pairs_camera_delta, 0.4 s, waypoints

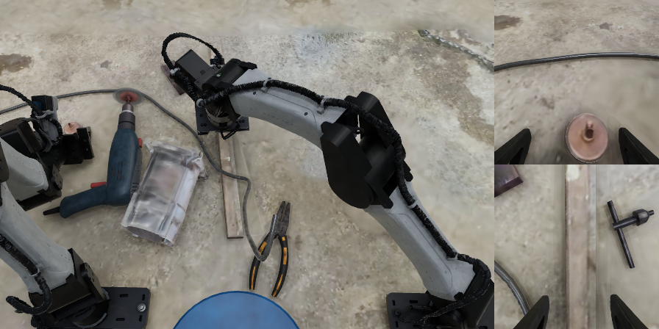R -54 -92 888, -5 8 100, 99 -10 6, 58. L -394 -69 898, -6 -49 87, 100 -7 3, 86. Camera 775, -1 -47 -88

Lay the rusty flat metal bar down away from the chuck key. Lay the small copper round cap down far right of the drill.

R: position x=+4 y=+8 z=+11 rotation rx=-0.6 ry=+1.3 rz=-0.7 | L: position x=+8 y=+2 z=+0 rotation rx=+0.0 ry=+1.3 rz=+1.1 grip=-1
